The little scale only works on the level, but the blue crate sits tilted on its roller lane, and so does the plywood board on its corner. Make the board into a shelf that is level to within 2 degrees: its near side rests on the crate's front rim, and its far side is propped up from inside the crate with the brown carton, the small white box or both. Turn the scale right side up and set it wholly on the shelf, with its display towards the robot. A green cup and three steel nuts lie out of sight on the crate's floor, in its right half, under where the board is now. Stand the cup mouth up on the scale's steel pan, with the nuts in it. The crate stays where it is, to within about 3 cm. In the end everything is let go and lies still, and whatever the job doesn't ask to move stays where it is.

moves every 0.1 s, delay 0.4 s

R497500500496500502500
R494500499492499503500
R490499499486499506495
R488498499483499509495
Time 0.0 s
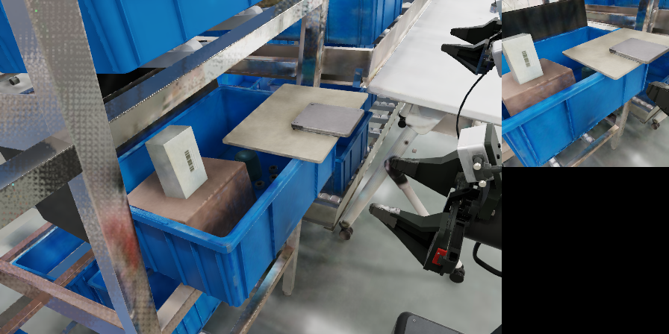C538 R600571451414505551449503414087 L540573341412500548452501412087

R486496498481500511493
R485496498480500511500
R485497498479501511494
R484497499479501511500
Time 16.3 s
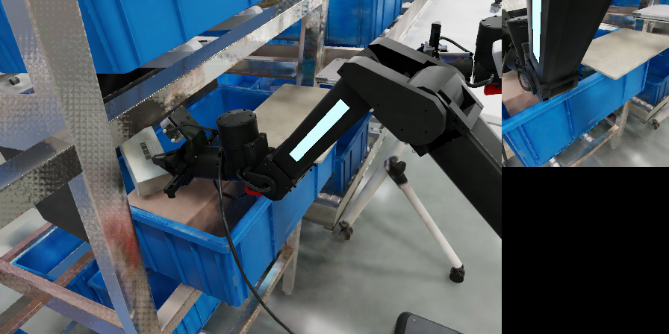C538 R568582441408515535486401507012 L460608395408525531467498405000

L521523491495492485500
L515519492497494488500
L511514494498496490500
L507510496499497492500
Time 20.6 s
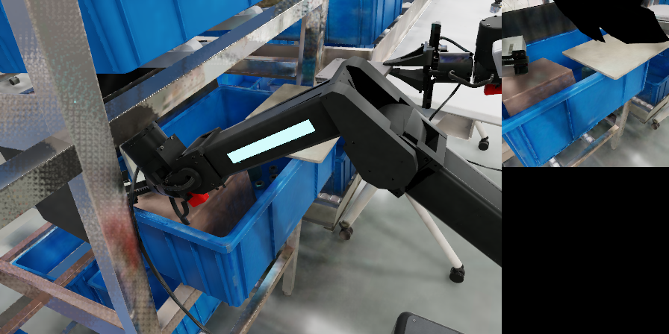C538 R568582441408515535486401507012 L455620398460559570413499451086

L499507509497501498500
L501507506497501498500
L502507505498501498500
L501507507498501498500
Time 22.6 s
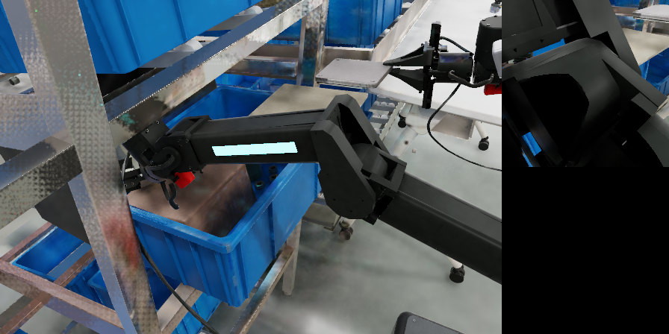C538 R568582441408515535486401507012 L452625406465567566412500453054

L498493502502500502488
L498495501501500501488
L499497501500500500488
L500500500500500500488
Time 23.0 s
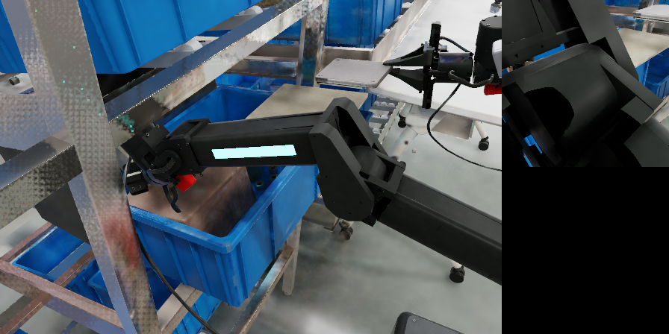C538 R568582441408515535486401507012 L453625406466567566411501454037

L502505499500500499488
L501504499499500499490
L501501500500500499492
L500501499500500500494
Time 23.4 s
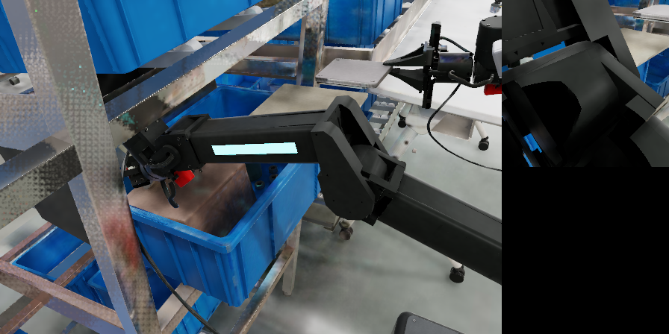C538 R568582441408515535486401507012 L452623407465565568411500454020

L500502499500500500495
L499499499
L498498499
L498498499
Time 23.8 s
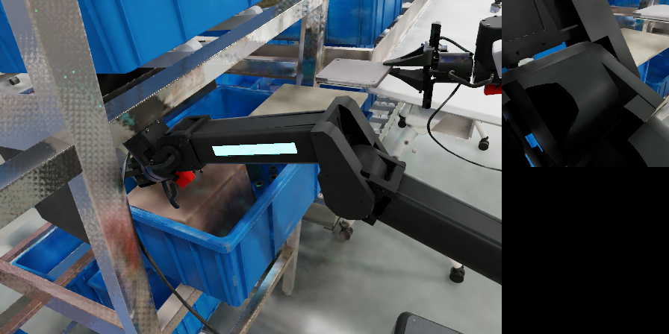C538 R568582441408515535486401507012 L453624407466566568411501455003

L499498499
hold
L499499499
hold
hold
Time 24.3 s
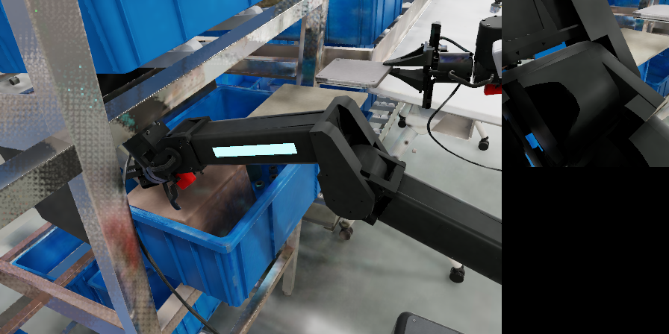C538 R568582441408515535486401507012 L453624407466566568411501455000

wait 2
L504496492502500501507
L508493484504500502507
L509486479507499504512
L509482478508498506509
L513485488508493505521
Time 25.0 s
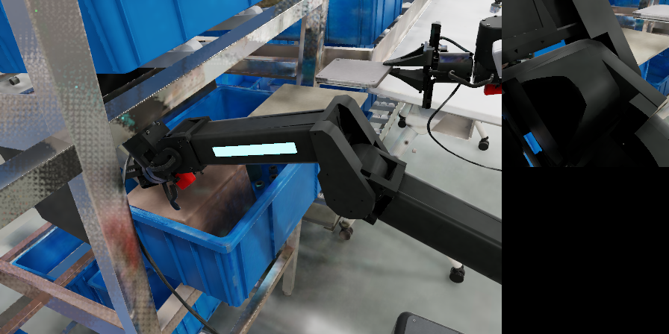C538 R568582441408515535486401507012 L454625406466566567411501455000

L515488498507489505517
L515491503505485504527
L516491506505483504519
L515491505505482504527
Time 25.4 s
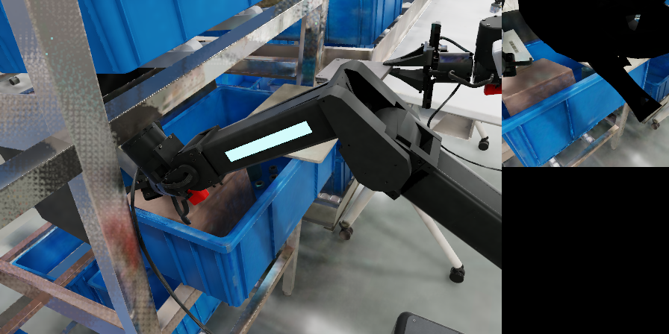C538 R568582441408515535486401507012 L458621397460559570413500450018

L512492504505483504519
L506494502504488503510
L505495501503490502518
L506496501503491502517
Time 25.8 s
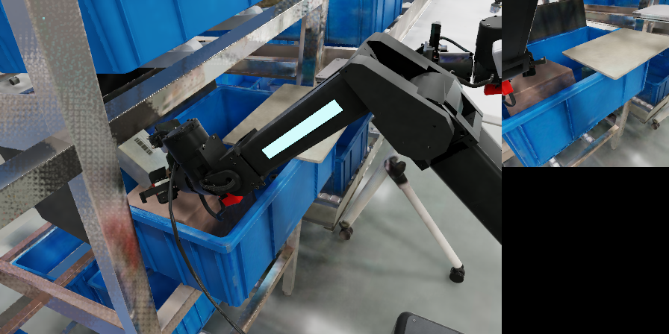C538 R568582441408515535486401507012 L466619398445554563424499435052

L506496502503491502510
L506496503503492502500
L504497502502495501500
L504497501502494501509
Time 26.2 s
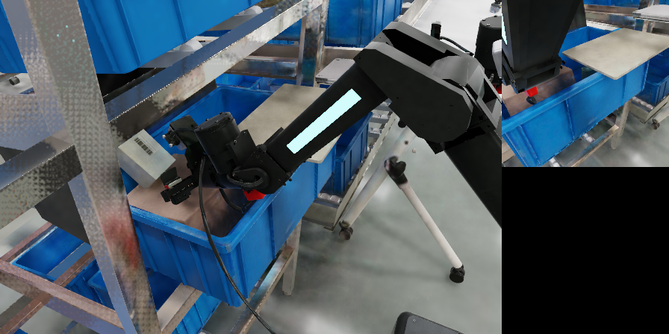C538 R568582441408515535486401507012 L469617398434550556435499424078

L505497500502493501509
L505497501502494501506
L503498502501497501500
L501498502
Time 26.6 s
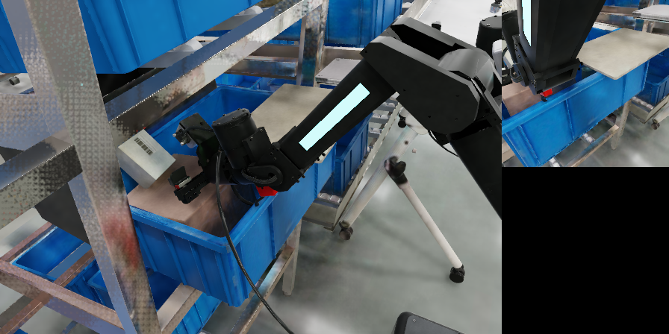C538 R568582441408515535486401507012 L471617399430549552440500420082

L499499499
hold
hold
hold
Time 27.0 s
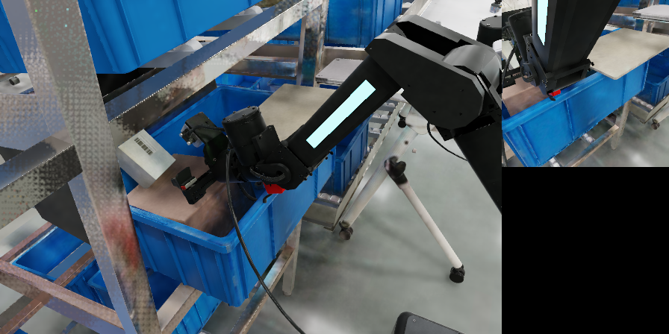C538 R568582441408515535486401507012 L472616400427547550444500417086

hold
hold
L490499506501498501500
L480499512502495502500
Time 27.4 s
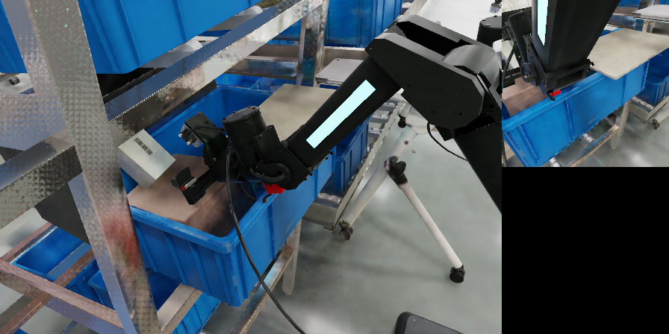C538 R568582441408515535486401507012 L472616399427547549444500417086

L473500516503493503500
L475504514502493502500
L482505510501495501500
L484504508501495500500
L485503508501496500500
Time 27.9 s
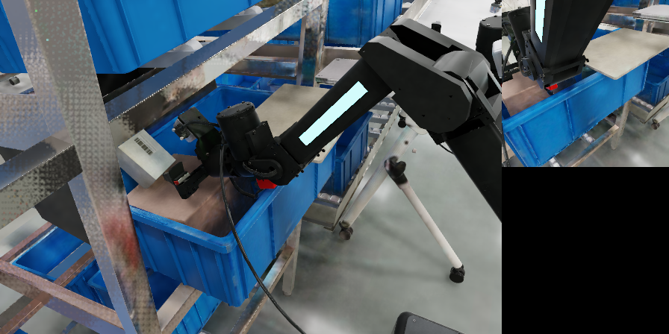C538 R568582441408515535486401507012 L466615403423543547448501414086

L487504507500497500500
L490505505500497500500
L493506503
L494506503
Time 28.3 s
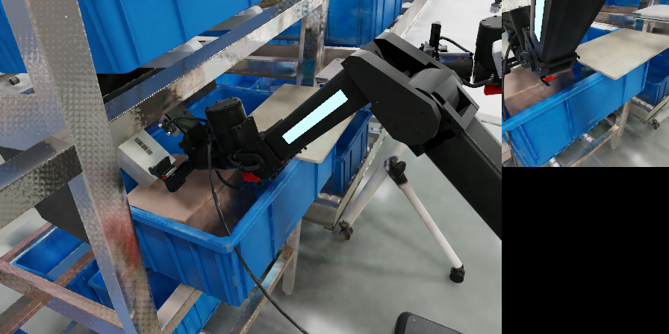C538 R568582441408515535486401507012 L459615407419540543454502411086

L493505504
L493505503499499500500
L493506503
L494506502
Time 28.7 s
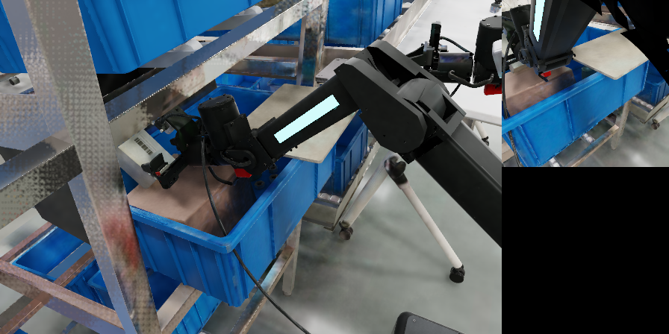C538 R568582441408515535486401507012 L455615409418539541456502410086

L497506501
L499505499
L500505499
L500505499
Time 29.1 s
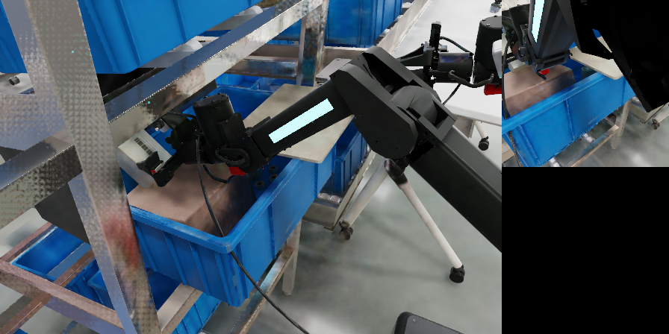C538 R568582441408515535486401507012 L453615411417538541457502410086

L500505499
L500504499
hold
hold
hold
